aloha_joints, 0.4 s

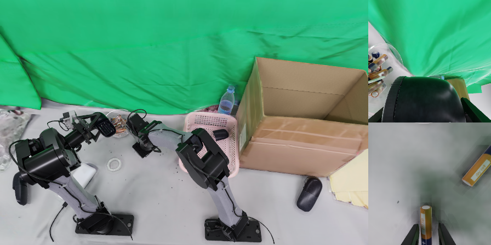R joints 49 122 86 -35 1 -1, 306 129 20, 22 24 -95, 76 -65 1, 26. L joints 38 108 32 76 76 -82, 360 307 145, 79 -62 -2, -6 -11 99, 77. Camera -109 -40 877, 55 0 -84, 4 -100 2
[0.659, 1.878, 0.553, 1.324, 1.323, -1.437, 0.84, 0.857, 2.123, 1.503, -0.609, 0.013, -0.013, 0.28]

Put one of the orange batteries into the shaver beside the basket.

[0.659, 1.878, 0.553, 1.324, 1.323, -1.437, 0.39, 0.863, 2.140, 1.503, -0.588, 0.011, -0.017, 0.28]
